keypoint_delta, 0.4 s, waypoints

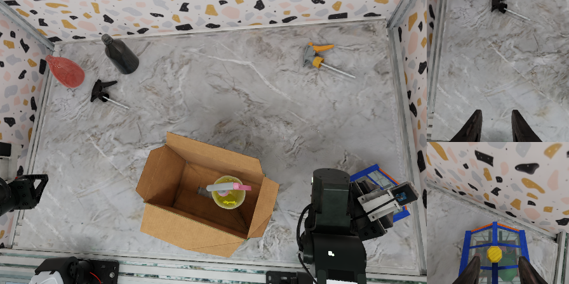R 226 658 52, 75 58 31, 39 -2 -92, 44. L -532 618 108, 0 85 53, 100 0 1, 33. Camera 844, -17 95 27, 98 17 0

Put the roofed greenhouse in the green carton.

R510506506495498510502500503 L500500500495500500504500500
